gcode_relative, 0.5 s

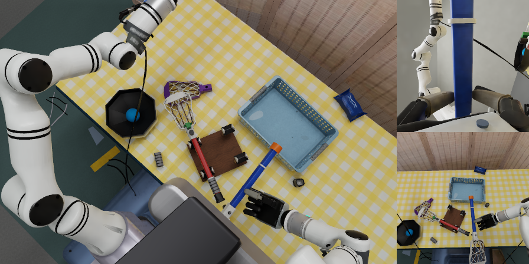R 332 -86 212, -11 95 28, 8 29 -95, 21, tips -10 78 127, -9 123 134, -15 89 80, -33 88 75, -52 93 72. L 629 315 571, 45 -59 67, 87 46 -18, 32, tips -7 73 129, -5 129 137, 5 90 80, 22 91 75, 41 97 72. Camera 210 -18 1110, 17 16 -97, 67 -74 0

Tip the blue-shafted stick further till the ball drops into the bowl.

T1 G91 G1 X0.5 Y-12.0 Z-5.2 A-4.4 B12.8 C-16.5 S0.0
T2 G91 G1 X13.8 Y44.2 Z33.0 A16.4 B-8.7 C7.1 S38.2
